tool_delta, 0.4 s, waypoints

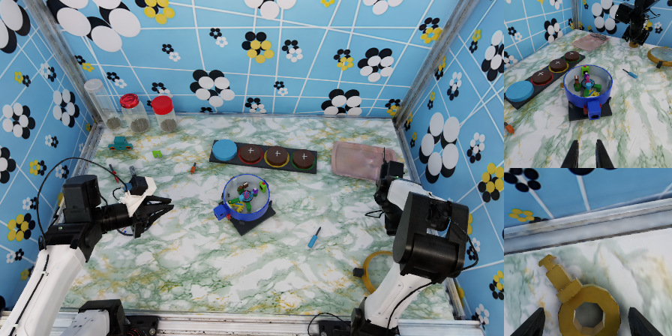R 465 861 386, 58 81 -4, -18 8 -98, 72. L -200 669 347, 84 34 43, 45 -1 -89, 15. Camera 884, 1 83 56, 100 -1 0

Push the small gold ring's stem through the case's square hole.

R494501503500498498501 L500500500500500500499
